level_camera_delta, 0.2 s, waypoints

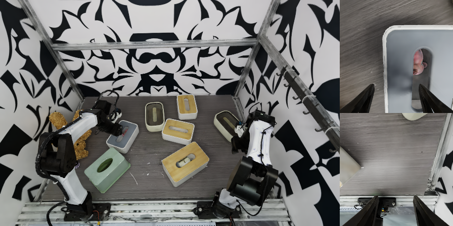R 324 732 354, -2 100 -2, 100 1 -2, 60. L -333 814 529, 10 96 26, 94 0 -35, 75. Camera 888, -1 77 63, 100 1 0

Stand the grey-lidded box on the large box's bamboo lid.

R500500500500500500501 L501527505500500500501
